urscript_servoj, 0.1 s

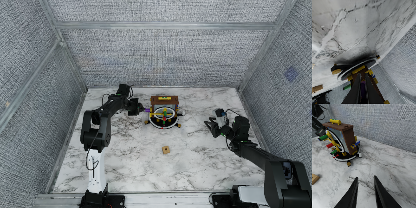R joints -3 78 29 23 -34 -15, 367 -229 139, 77 52 -36, 56 -83 0, 33. L joints -8 126 96 -34 34 -93, 493 139 74, 29 -60 -75, 90 -9 42, 11. Camera -119 60 885, 63 0 -78, -1 -100 0
servoj([-0.0514, 1.3597, 0.5055, 0.4075, -0.6011, -0.2614]) # right
rq_move(166) # right
servoj([-0.1400, 2.1968, 1.6719, -0.5909, 0.5853, -1.6154]) # left
rq_move(224) # left

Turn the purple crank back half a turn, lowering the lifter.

servoj([-0.0311, 1.3870, 0.5524, 0.3550, -0.5876, -0.2765]) # right
rq_move(164) # right
servoj([-0.1387, 2.2019, 1.6511, -0.6066, 0.5855, -1.6044]) # left
rq_move(147) # left
